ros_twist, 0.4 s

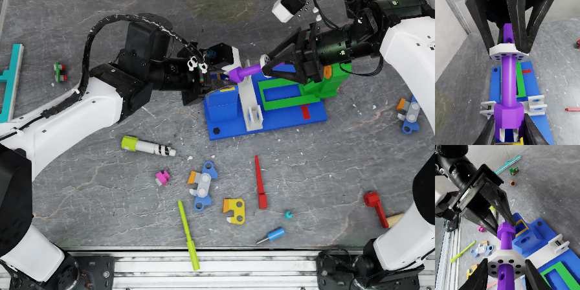R 363 -102 212, 1 86 -51, 86 -27 -43, 40. L 360 -24 172, 22 -87 -45, -97 -13 -21, 29. Camera 3 6 815, 32 -1 -95, -1 -100 1

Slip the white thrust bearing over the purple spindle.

right_twist: {linear: {x: 0.001, y: 0.016, z: -0.011}, angular: {x: 0.00, y: 0.00, z: 0.00}}
right_gripper: {position: 0.036}
left_twist: {linear: {x: 0.000, y: 0.000, z: 0.000}, angular: {x: 0.00, y: 0.00, z: 0.00}}
left_gripper: {position: 0.000}
